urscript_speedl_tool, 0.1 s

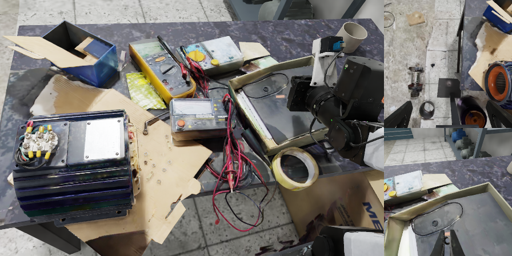R 294 434 410, -7 47 88, 100 2 7, 8. L -386 252 145, -12 89 45, 97 0 25, 95. Camera 555, 11 85 52, 99 -13 0

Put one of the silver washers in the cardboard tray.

speedl(in_tool([-0.081, 0.109, 0.156, -0.20, -0.39, 0.17]), a=5) # right
rq_move(242) # right
speedl(in_tool([0.000, 0.000, 0.000, 0.00, 0.00, 0.00]), a=5) # left
rq_move(0) # left
